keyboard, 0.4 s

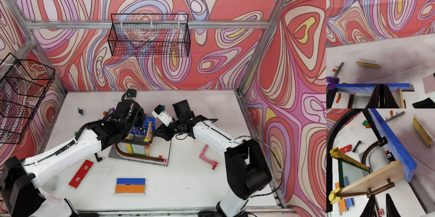R -30 722 453, -75 63 18, 49 35 80, 14. L -115 613 495, 13 49 86, 99 1 -16, 6. Camera 872, 0 77 64, 100 0 0

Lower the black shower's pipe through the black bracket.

L> f3 x6
